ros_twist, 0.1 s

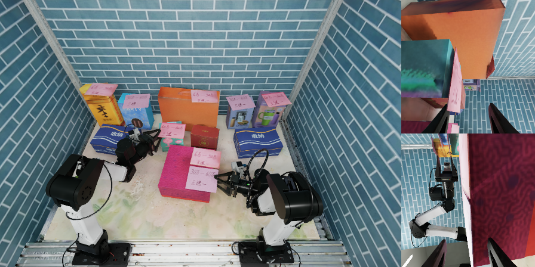R 250 -134 117, 32 94 -10, -6 -9 -99, 49. L 456 130 169, 81 -58 -5, 3 -4 100, 50. Camera -121 -52 874, 64 -1 -77, -1 -100 1

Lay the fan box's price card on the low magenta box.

right_twist: {linear: {x: -0.035, y: -0.108, z: 0.047}, angular: {x: 0.01, y: 0.04, z: -0.02}}
right_gripper: {position: 0.050}
left_twist: {linear: {x: -0.002, y: 0.002, z: -0.004}, angular: {x: 0.00, y: 0.01, z: 0.03}}
left_gripper: {position: 0.050}
